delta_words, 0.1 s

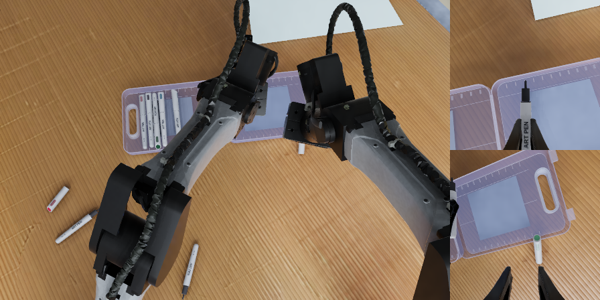R 147 706 349, -7 90 42, 98 15 -15, 30. L 33 746 447, 6 81 59, 100 -1 -8, 11. Camera 798, 0 92 39, 100 0 0

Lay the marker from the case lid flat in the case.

R right 11 down 16 near 7 tipnear 9 ccw 5 tipright 8 open 1 L left 21 up 35 near 33 tipnear 8 cw 8 tipright 3 close 11
